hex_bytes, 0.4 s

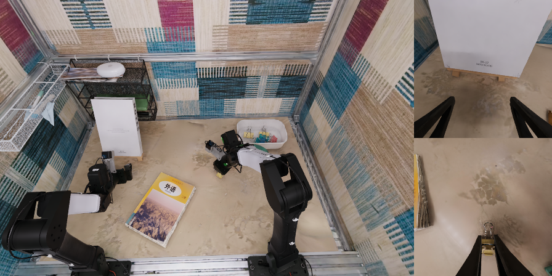R 32 834 517, -39 87 30, 65 3 76, 19. L -403 803 499, -6 47 88, 99 -4 9, 89. Camera 884, -2 77 63, 100 2 0

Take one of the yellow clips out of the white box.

8038048038008008007BA800800800800800800000
